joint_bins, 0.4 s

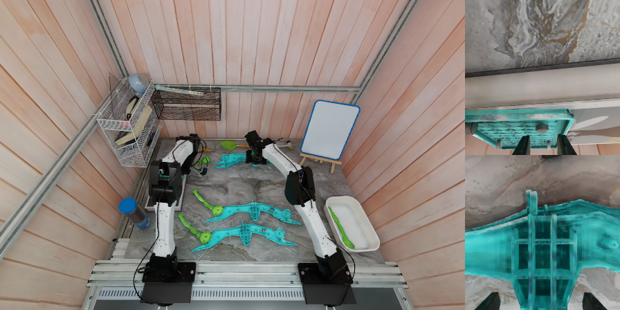R joints 27 151 141 -59 12 29, 541 -67 53, 41 -2 -91, -8 -100 -1, 63. L joints -6 131 110 -70 -25 90, 444 329 71, 3 42 -91, -100 10 1, 22. Camera -128 67 886, 65 -1 -76, 0 -100 1

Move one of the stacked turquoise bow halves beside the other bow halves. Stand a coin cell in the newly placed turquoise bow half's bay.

128 127 127 129 128 128 175 129 129 124 134 128 130 59
